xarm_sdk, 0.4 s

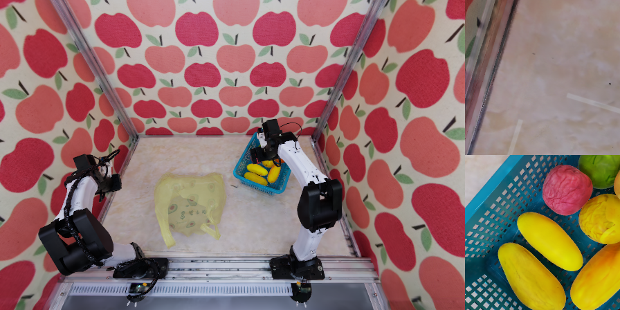R 423 -193 196, 43 14 -89, 27 -96 -2, 93. L 299 464 152, 46 15 -88, 29 -96 -1, 28. Camera -129 -59 879, 64 1 -77, 0 -100 -1
right.set_servo_cartesian([422.9, -192.7, 195.6, -178.8, -26.7, 15.0])
right.set_gripper_position(844)
left.set_servo_cartesian([299.1, 463.7, 152.4, -179.3, -28.8, 16.4])
left.set_gripper_position(255)

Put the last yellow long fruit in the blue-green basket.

right.set_servo_cartesian([430.3, -192.6, 222.0, -180.0, -31.1, 14.6])
right.set_gripper_position(850)
left.set_servo_cartesian([299.0, 463.8, 152.4, -179.2, -28.8, 16.4])
left.set_gripper_position(258)
